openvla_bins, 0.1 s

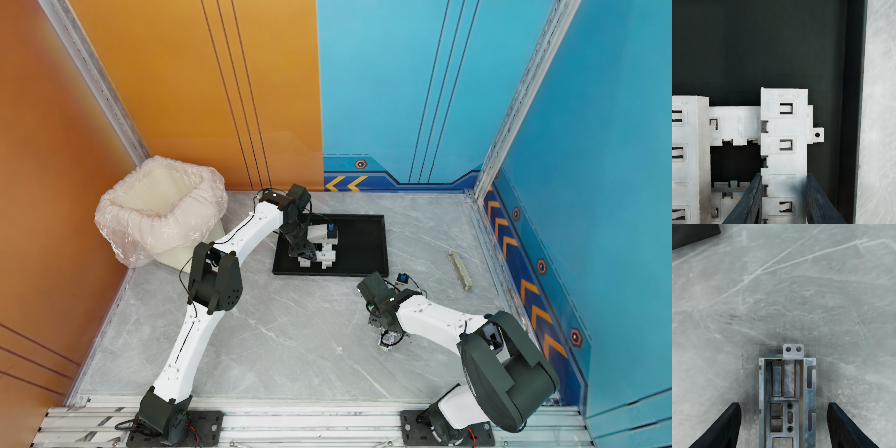R 151 258 892, 16 30 94, 94 26 -24, 62. L -70 92 1005, 40 60 69, 1 75 -66, 31. Camera 871, 0 -64 -77

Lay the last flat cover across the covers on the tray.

128 128 128 128 128 128 166 127 128 128 128 127 128 76
